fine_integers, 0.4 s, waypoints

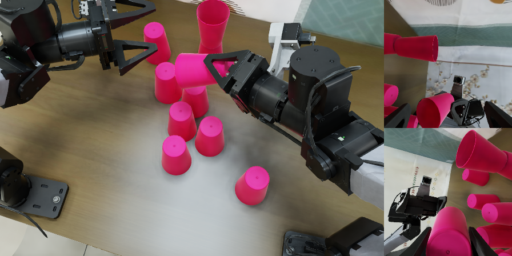R 234 -38 197, 51 80 -31, 12 -42 -90, 50. L 277 91 210, 45 -89 -7, 8 -5 100, 91. Camera -96 -68 705, 39 9 -92, 21 -98 -1
23351,-3811,19663,-19173,2253,-6052,4990,27708,9086,20977,16010,4205,3200,9137

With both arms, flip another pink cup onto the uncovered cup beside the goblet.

24132,-2225,22648,-16594,4277,-5958,4812,27500,8972,22431,15440,4001,3583,9200
